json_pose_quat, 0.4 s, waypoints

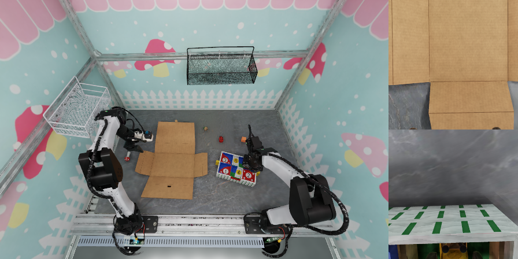R 284 -275 38, 24 -8 -97, -30 -95 1, 29. L 341 306 151, -2 -42 -91, -100 5 -1, 56. Camera -89 23 881, 59 1 -80, 1 -100 -1
{"right": {"position": [0.284, -0.275, 0.038], "rotation": [0.023, 0.980, -0.151, 0.127], "gripper": 0.029}, "left": {"position": [0.341, 0.306, 0.151], "rotation": [0.153, 0.671, -0.710, 0.149], "gripper": 0.056}}

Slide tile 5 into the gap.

{"right": {"position": [0.281, -0.276, 0.042], "rotation": [0.025, 0.981, -0.151, 0.122], "gripper": 0.024}, "left": {"rotation": [0.152, 0.671, -0.710, 0.149]}}
